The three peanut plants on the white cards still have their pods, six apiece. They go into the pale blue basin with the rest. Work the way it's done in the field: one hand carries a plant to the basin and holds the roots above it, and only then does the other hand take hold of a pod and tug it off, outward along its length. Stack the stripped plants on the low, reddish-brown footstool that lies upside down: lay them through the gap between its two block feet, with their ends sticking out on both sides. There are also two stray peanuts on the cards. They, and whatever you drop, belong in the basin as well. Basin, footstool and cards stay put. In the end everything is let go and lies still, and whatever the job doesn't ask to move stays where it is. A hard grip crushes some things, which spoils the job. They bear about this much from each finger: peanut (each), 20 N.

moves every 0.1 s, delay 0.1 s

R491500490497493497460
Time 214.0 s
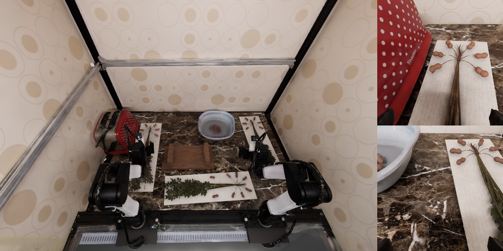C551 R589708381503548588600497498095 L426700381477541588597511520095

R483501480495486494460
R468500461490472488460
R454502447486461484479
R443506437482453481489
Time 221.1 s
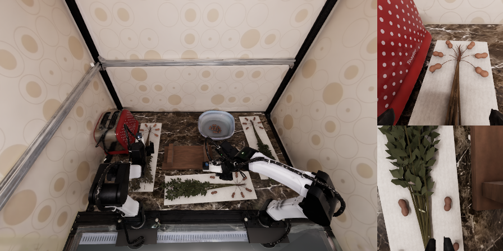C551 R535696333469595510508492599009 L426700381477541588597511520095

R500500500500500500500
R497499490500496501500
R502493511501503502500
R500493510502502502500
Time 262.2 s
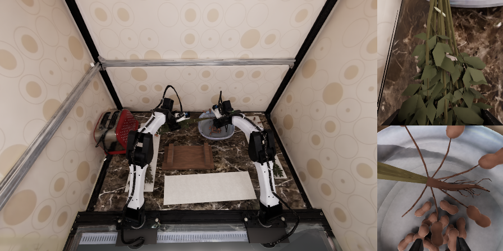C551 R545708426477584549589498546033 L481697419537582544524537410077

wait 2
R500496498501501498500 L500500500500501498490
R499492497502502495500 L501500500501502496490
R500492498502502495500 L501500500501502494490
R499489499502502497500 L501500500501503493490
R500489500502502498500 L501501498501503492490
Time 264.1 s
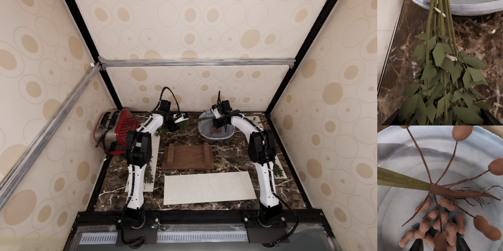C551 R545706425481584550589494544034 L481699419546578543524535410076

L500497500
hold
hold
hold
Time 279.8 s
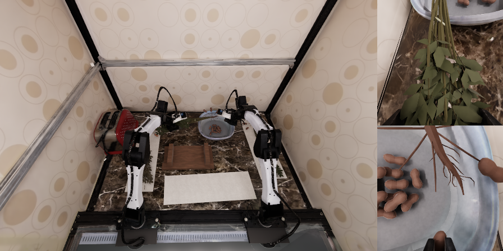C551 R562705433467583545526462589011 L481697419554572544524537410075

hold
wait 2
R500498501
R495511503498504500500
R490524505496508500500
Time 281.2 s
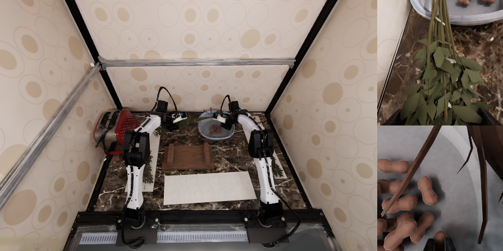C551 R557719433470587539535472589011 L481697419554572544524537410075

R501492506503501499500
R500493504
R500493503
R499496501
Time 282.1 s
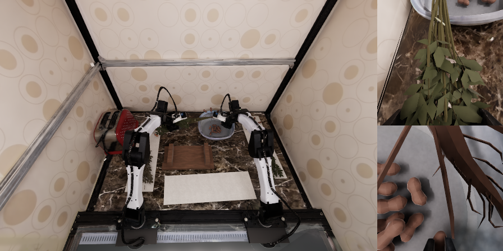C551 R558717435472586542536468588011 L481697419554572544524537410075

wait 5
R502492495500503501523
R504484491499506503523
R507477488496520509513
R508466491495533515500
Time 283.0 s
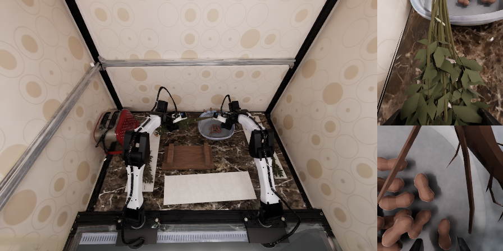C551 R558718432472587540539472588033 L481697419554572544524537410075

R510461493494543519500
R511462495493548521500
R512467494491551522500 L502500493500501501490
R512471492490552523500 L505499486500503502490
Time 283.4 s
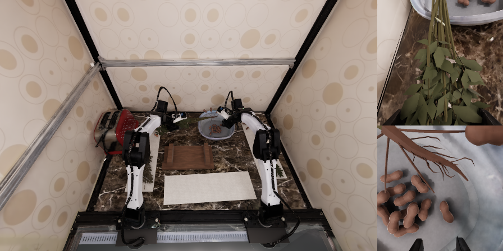C551 R560708428474586544572487568033 L481697419554572544524537410075

R511473489489553524500 L507498477501505503490
R511473487488553524500 L508490473503506503490
R508472487488554524500 L511481470505508503490
R505472486488554523500 L514480469506509504490
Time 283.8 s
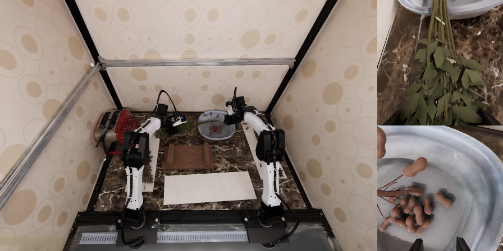C551 R562701425478586546596512525033 L482701413554574540521534408075

R502473484488554523500 L512482475506508504490
R500472484488553523500 L509484479506507503490
R500469486489553522500 L505486488505504503490
R500467487490552522500 L502489494504503502490
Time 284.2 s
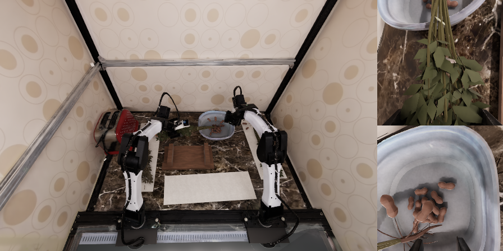C551 R561695420481588544591532474033 L485698404555575537513536408075

R500475491493543517500 L501489498504502502490
R501485494495533512500 L501490498504501502490
R500497500498521506500 L501490498504501501490
R499506505500513503500 L501490498503501501490
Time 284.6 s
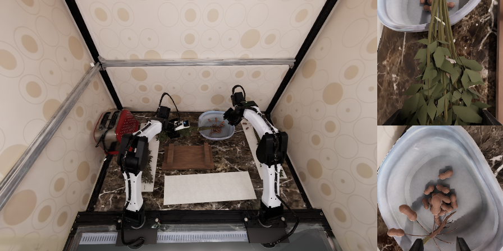C551 R559691418483589542568541439033 L485698404555575537512537408075

R501505506501508501500 L501490499503501501490
R503505506502505499500 L501492500503500501490
R505506505501503498500 L500496501
R505506504501502498500
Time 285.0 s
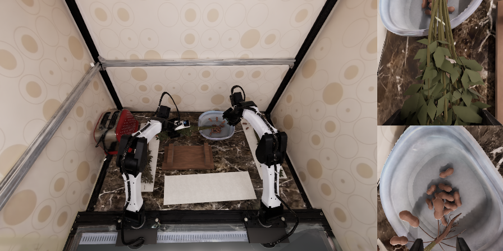C551 R558690418484589543562543435033 L486695403555574538511539409075

R504506504501502498500 L498502501
R505506504501502498500 L498503501
R504506503 L499503500
R503505502 L499503500
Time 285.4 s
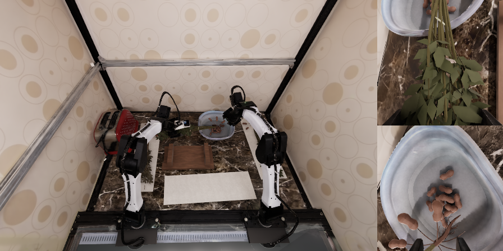C551 R558691418485588544562543434033 L486695403555574539511540409075

R502503501 L499502500
R501502501
R501502500
R501502500
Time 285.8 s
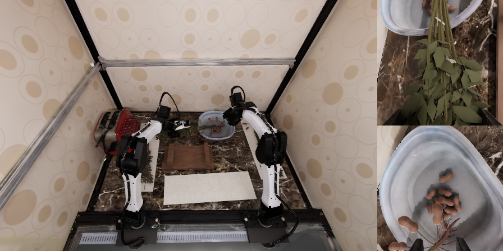C551 R559691419486588545562543434033 L486695403555574539511540409075

R501503500
R500502499
R500502499
R500502499
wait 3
R497512507500499500500
R493523514501498499500
R492530518
R492530519
R493513515503498500500
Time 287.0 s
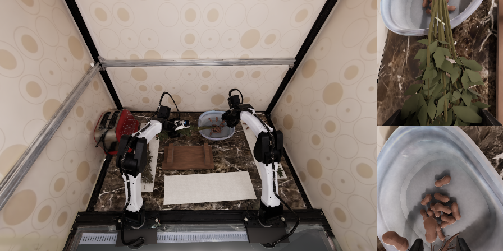C551 R558700421487590542562541433033 L486695403555574539511540409075

R494498512505498500500
R496491509505498500500
R497491507504498500500
R497491506503499500500
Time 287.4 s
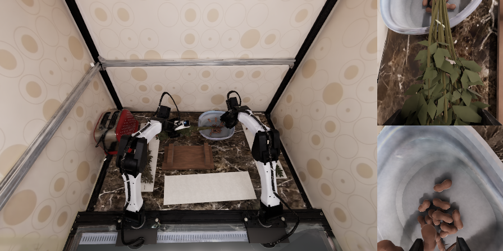C551 R557704423486589543562542434033 L485695403554574539511540409075

R497492505503498500500
R497492505503499500500
R498496502
R498497501
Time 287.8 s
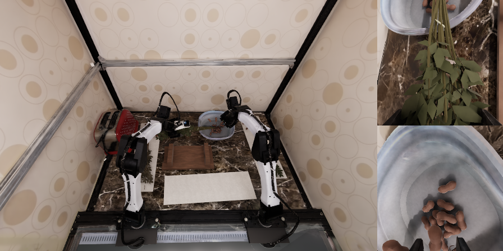C551 R557702424486588545562543435033 L486695403554574539511540409075

R498497501
R499497501
R500498501
hold
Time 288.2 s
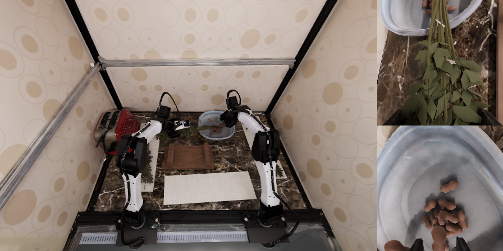C551 R556702425486588545563543435033 L486695403555574539511540409075

hold
hold
R500502501500500500495
R500504502500500500495
R500506503500500500494
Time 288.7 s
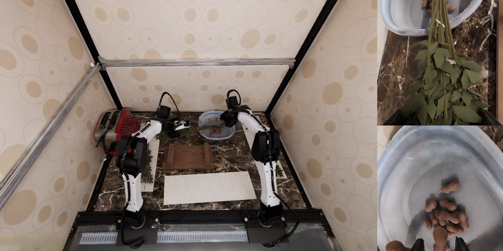C551 R556702425486588546563544436030 L486695403555574539511540409075

R500508503499500500494
R500508503499500500494
R501508502499500500494
R501508500499500500494
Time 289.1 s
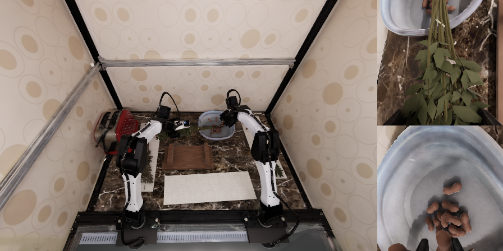C551 R556702426486587546563544436022 L486695403555574539511540409074

R501507500499500500494
R501507500499500500494
R500507500499499500494
R500507500499499501495
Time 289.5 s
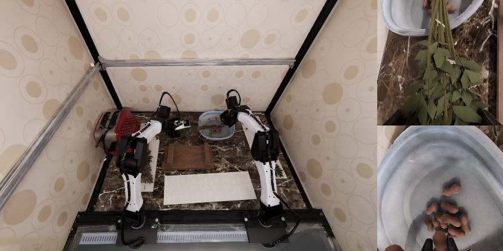C551 R556702426486587547563544436014 L486695403555574539511540409074

R500506500
R506505504
R512503508
R514500512
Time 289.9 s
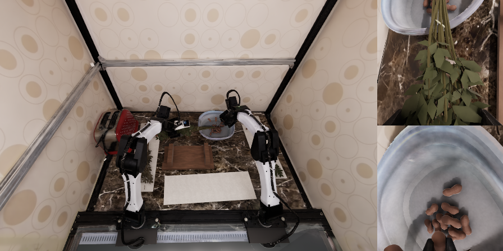C551 R556703427485587546563544437012 L486695403554574539512540409074

R520495513
R522493511
R523492508500503497500 L500502497
R517502504499497495500 L500502497
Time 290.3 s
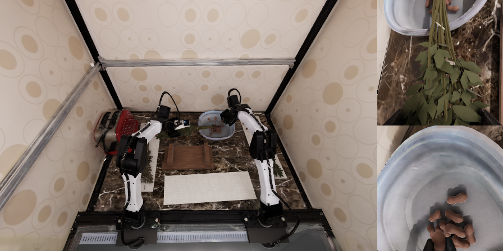C551 R558703431483587546564546438012 L486695404555574540512540409074

R507512498498490494500
R499527494496479491500
R495536493496471489500
R495533493496473490500
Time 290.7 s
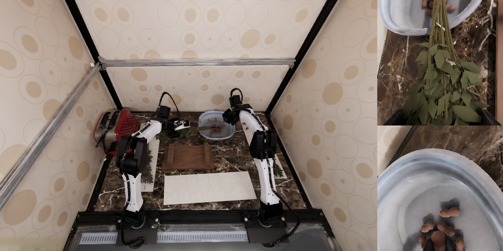C551 R561708432484588544572541445012 L486695403555574539511539409074

R496523494497477492500
R498505496499485495500
R498493498501491498500
R499490498501496499500
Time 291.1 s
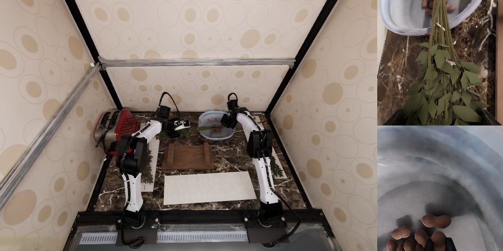C551 R560717431482591538585534460012 L486695403555574539511539409074

R500491497
R500492497
R500492497
R500492497
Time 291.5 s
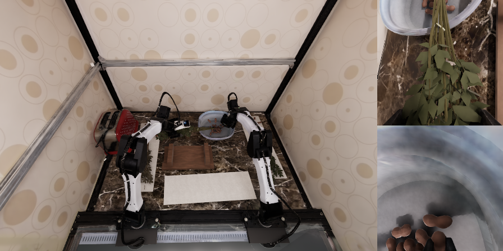C551 R560717431482591538586533462012 L486695403555574539511539409074

R500492497
R500492497
R500492498
R500491499
R500491501
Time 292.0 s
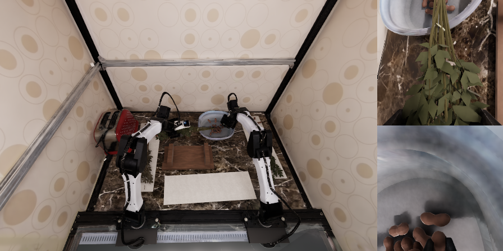C551 R560718430482591536587532462012 L486695403555574539511539409074

R500492501
R500496501
hold
R500502500
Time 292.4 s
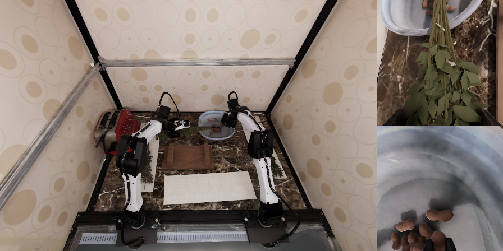C551 R560715430481591538586533462012 L486695403555574539511540409074

R500502500
R500502500
R500502500
R500502500
R500502500
R500502500
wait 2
R500502500
R502491496502497500523
R505480491504494499523
R505457484512486497513 L500500500500501499490
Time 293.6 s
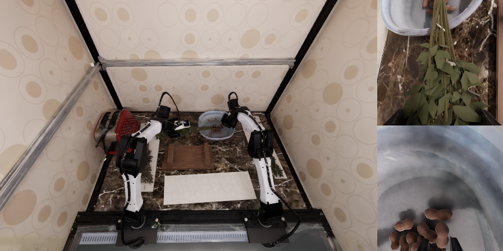C551 R560716429481591536587533463027 L486695403555574539511540409073

R503432485521479495500 L500500500500501498490
R485422494528474495500 L500500500500502496490
R467425506532472495500 L502500500501503495490
R461451513527476495500 L503501498500504494490
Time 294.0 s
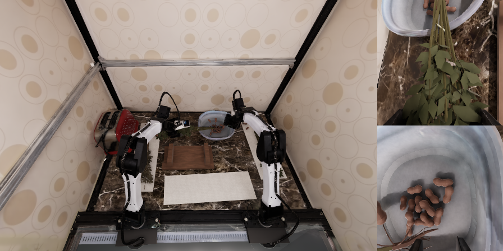C551 R560699421478587544593533483034 L486695404556573539511540409073

R456478510519480495500 L501502498500504494490
R466507515511487496500 L500505496499503495490
R478522520506493498500 L500506496498502496490
R487529524504497498500 L500508494497502497490
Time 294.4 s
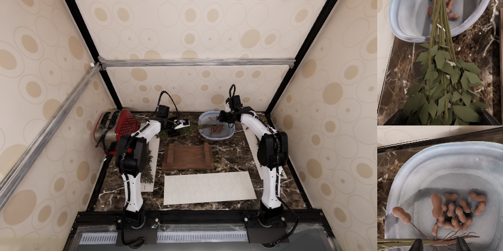C551 R549690423471578555595531506034 L487693405559570540511542410073

R490535524 L500510493497502498490
R492525518 L500510493497502498490
R493511514503499499500 L499509494497501499490
R494501512505499500500 L499506496
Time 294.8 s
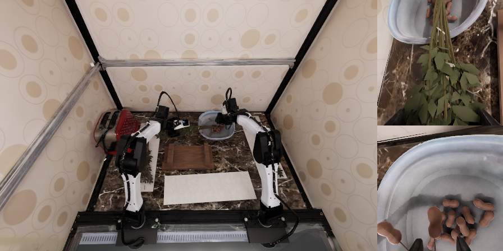C551 R547699426471580553595530507034 L487694404561569539510541409072

R494499512505499500500 L500502498
R494502510504499500500
R495503508503499499500
R495504507
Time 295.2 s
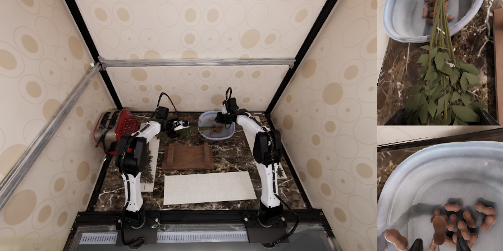C551 R546698427470578555595530508034 L487695403561570537510540409072

R497505505
R500505503
R501503501
hold
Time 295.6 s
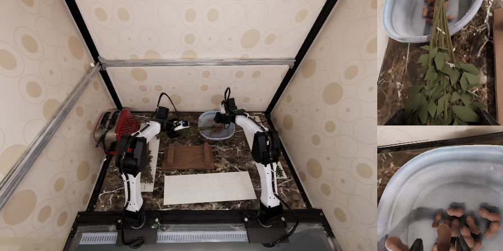C551 R545699429470577556595530509034 L487695403561570537510540409072

R501499501
hold
hold
hold
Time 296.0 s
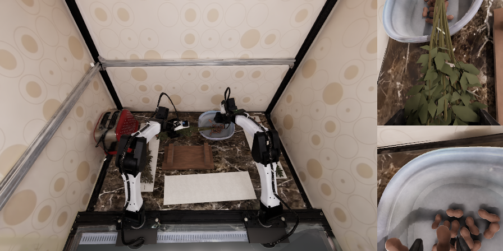C551 R545699429471577556595529509034 L487695403561570537510540409072

hold
hold
R504493493 L500499500500500500506
R507486487
R514467473 L503500503497501498500
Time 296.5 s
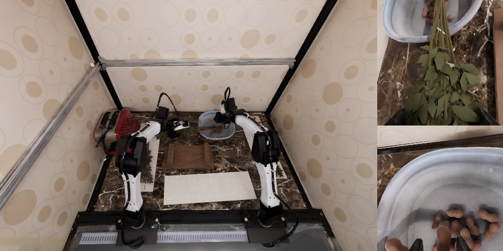C551 R545699429471577556595529509034 L487695403561570537510540409072

R521448460 L506501506495501496500
R525432447502498496500 L513503513489502491500
R528428442504497491500 L518503517485503488500
R528448436503495482500 L521503518481503485500
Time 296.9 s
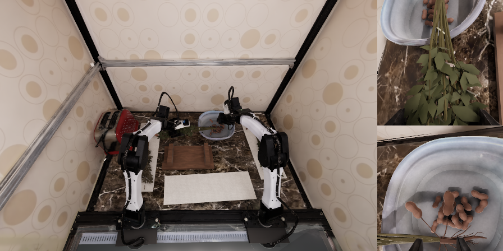C551 R549688418472578555596527511034 L489696406565569533510536407072

R527472434500494476500 L521503514478504483500
R523492444498495477500 L520504508477504483500
R515500456497496481500 L518505504476504483500
R511499473498498487500 L513509498479503482500
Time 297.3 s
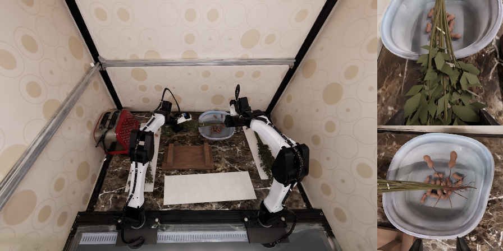C551 R556677402483580557598509516034 L495698415575563521510521403072

R510498483499499492500 L510512495483503481500
R508496487499500496500 L507515493486503480500
R506495488 L507516497490503478500
R505495488 L506515498492503481500
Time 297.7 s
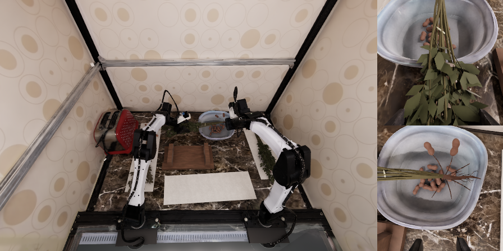C551 R557678400489582556598501518034 L497703416585552512509507401072

R504494489 L505512498494503484500
R503494491 L505504499496502488500
R502496494 L504499498497502492500
R501499497 L504498498496501494500
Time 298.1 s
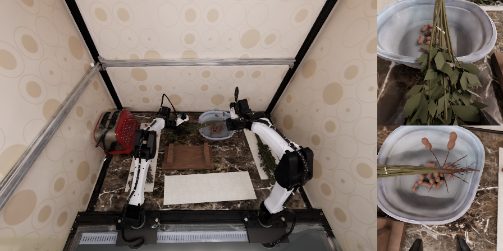C551 R558676397490582556598500518034 L498707416590542509509503400072

R500503498 L503499497496501496500
R500503500 L502500497496501496500
R499502500 L502502496495501497500
L501502497496501498500
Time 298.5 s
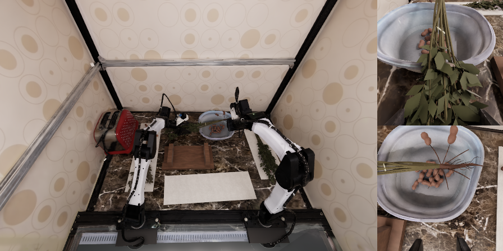C551 R559676397490582556598500518034 L499706416592539509508503400072

L501503498497500499500
hold
L500498500
L500497500
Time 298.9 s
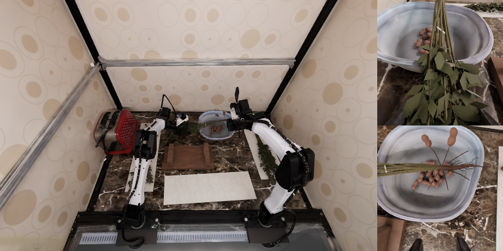C551 R559676396490582556598500518034 L499707415592538507508499400072

L500498500
L500498500
L500498500
L500498500
L500498500
L500498500
L500498500
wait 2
L500498500
L500498500
L500497501
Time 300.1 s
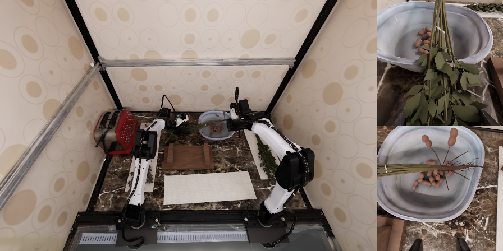C551 R559676396490582556598500518034 L499708415592538507508498400072

L500496501
L500496501
L500496501
L500497500501498500500
L500498499501496500500
L500498498501494500500
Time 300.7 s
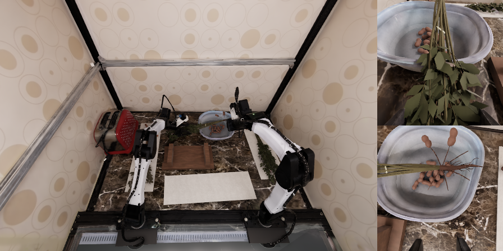C551 R559676396490582556598500518034 L499708415592538508509499400072

L500498500500492500500
L499498503501491501500
L499499505501490502500
L499499507502492502500
